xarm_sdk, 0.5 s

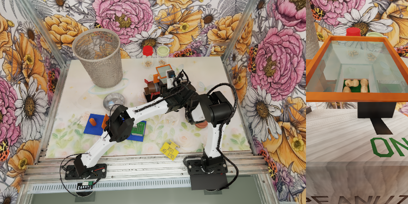R 446 -208 54, 93 25 -28, 25 -97 -3, 95. L 423 -118 186, 95 25 -20, 26 -97 2, 67. Camera -155 -19 937, 51 -2 -86, -4 -100 0
right.set_servo_cartesian([445.7, -208.2, 54.0, -174.5, -73.8, 9.4])
right.set_gripper_position(847)
left.set_servo_cartesian([423.5, -117.7, 185.6, 174.3, -78.2, 20.7])
left.set_gripper_position(595)

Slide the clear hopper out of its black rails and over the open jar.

right.set_servo_cartesian([448.1, -206.5, 48.7, -174.3, -73.3, 9.3])
right.set_gripper_position(850)
left.set_servo_cartesian([424.1, -117.8, 173.5, 180.1, -78.3, 14.9])
left.set_gripper_position(587)
